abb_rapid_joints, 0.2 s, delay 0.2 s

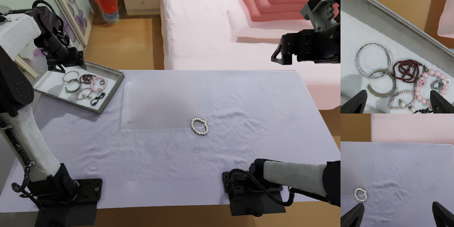R joints -12 77 99 -83 -5 -11, 281 -356 309, 50 -2 -87, 0 -100 2, 94. L joints 7 127 111 -65 1 -2, 469 363 78, 17 0 -99, 16 -99 2, 85. Camera -32 -6 617, 45 -5 -89, -5 -100 3
T_ROB_R: MoveAbsJ [-12.4,77.1,99.1,-82.7,-5.3,-11.1], vmax, fine, tool0;
T_ROB_R: g_MoveTo 94.0;
T_ROB_L: MoveAbsJ [6.6,127.3,111.3,-64.5,0.9,-2.5], vmax, fine, tool0;
T_ROB_L: g_MoveTo 85.2;

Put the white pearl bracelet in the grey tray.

T_ROB_L: MoveAbsJ [-10.0,111.0,88.5,-55.7,1.9,0.0], vmax, fine, tool0;
T_ROB_L: g_MoveTo 85.7;
